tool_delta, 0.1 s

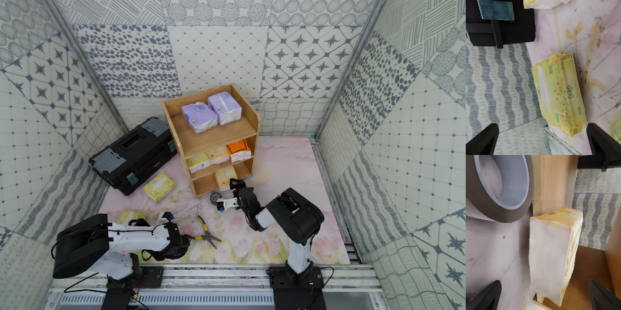R 7 833 467, -39 40 83, -18 -91 36, 87. L -369 788 256, -73 44 53, 34 90 -27, 90. Camera 881, 0 78 63, 100 0 0

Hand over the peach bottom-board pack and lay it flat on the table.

R505509511499501500501 L514497490496510504501
